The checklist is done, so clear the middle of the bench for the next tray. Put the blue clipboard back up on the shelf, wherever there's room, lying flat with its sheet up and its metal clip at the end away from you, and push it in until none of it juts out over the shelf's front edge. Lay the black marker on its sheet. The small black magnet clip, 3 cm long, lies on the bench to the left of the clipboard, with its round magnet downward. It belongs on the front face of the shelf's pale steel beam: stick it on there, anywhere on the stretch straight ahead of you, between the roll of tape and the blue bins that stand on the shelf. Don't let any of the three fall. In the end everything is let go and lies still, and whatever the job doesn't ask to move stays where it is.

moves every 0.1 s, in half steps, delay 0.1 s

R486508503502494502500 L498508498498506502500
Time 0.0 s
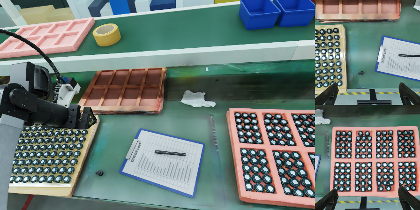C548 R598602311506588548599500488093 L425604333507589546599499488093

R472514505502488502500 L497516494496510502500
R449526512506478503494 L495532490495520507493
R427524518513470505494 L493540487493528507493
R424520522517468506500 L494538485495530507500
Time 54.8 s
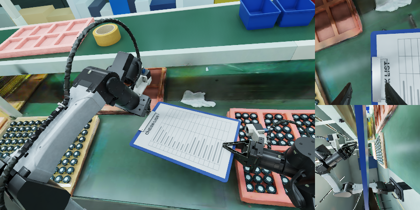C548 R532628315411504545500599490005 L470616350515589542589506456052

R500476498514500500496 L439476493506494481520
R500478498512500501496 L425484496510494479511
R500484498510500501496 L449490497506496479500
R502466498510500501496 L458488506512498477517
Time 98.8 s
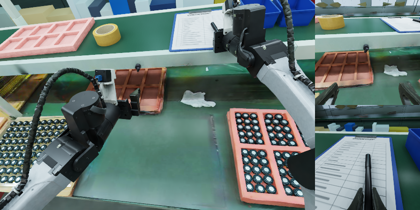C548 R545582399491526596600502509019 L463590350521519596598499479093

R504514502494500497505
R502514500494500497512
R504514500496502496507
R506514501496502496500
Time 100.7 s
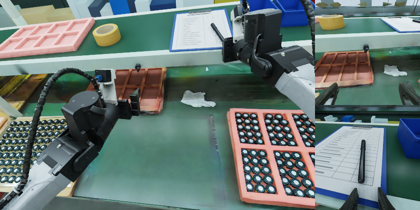C548 R550584384493534594600499508032 L463590350521519596598499479093

R495394420529500507500
R498392426531500507500
R499394432531500509500
R500406430529500507500
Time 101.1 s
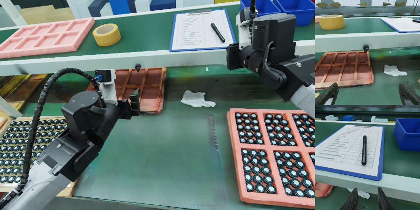C548 R550582374493534594600498509032 L463590350521519596598499479093

R499400432529500509500
R500396440531500509500
R499400450531500509500
R499406456529500509500
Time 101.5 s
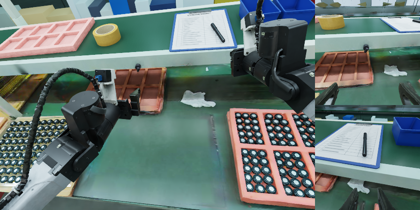C548 R550581366492533594600498509032 L463590350521519596598499479093

R497408458527500509500
R497408458527500509500
R497408456527500509500
R499412456527500507500
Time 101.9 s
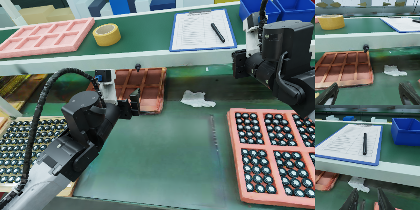C548 R550580364493532594600498509032 L463590350521519596598499479093

R498414462527500507500
R499416468525500507500
R497416474525500507500
R497416474525500507500
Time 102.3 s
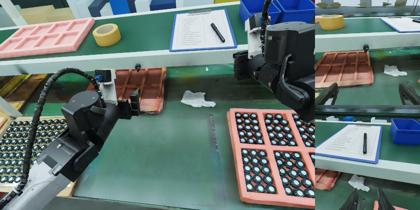C548 R550580362493532595600498508032 L463590350521519596598499479093

R497416474525500507500
R497416474525500507500
R497416474525500507500
R497416474525500507500
R497416474525498507500
R497416474525498507500
R497416474525498507500
R495416474525498507500
R497416474525498507500
R497416474525498507500
R497416474525498507500
R497416474525498507500
R497416474525498507500
R496422478525498507500
R497438486521500506500
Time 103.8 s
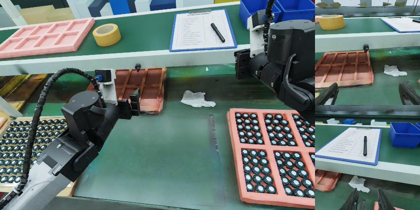C548 R550576360492528596600499508032 L463590350521519596598499479093

R498462496513500505500
R500484502
R500490504
R498490504
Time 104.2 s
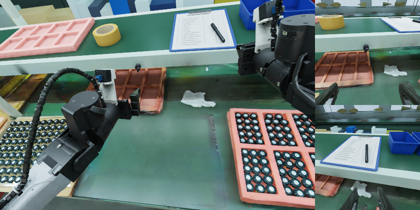C548 R550570358491522597600500509032 L463590350521519596598499479093

R498490504
R500490504
R500490504
R498490504
R498490504
R500490504
R500490504
R500490504
R500490504
R498490504
R500490504
R500492504
R500492502
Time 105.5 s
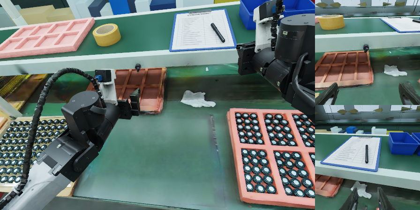C548 R550570358491522597600500509032 L463590350521519596598499479093

done
